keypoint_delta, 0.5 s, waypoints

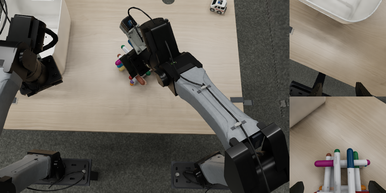R -28 697 364, -45 71 55, 75 -3 66, 85. L -268 680 262, -9 98 18, 90 0 43, 45. Camera 855, 0 95 31, 100 0 0

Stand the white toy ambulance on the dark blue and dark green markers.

R616481620564511580623515464 L500503501504501499496500495
